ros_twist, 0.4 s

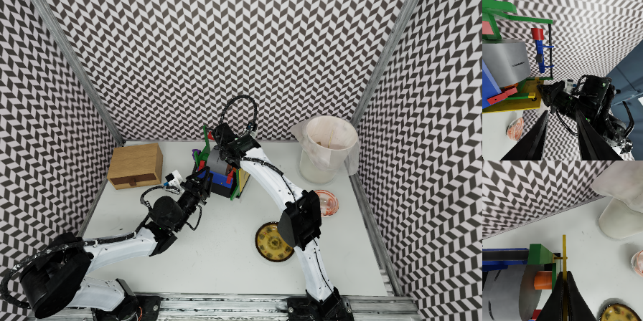R 467 -82 219, 64 -27 -72, -38 -92 1, 4. L 343 51 274, 86 -48 16, -12 11 99, 40. Camera -103 -68 887, 63 2 -78, 1 -100 -1

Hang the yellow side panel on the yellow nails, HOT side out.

right_twist: {linear: {x: 0.006, y: 0.015, z: -0.005}, angular: {x: 0.00, y: 0.00, z: 0.00}}
right_gripper: {position: 0.000}
left_twist: {linear: {x: 0.000, y: 0.000, z: 0.000}, angular: {x: 0.00, y: 0.00, z: 0.00}}
left_gripper: {position: 0.040}
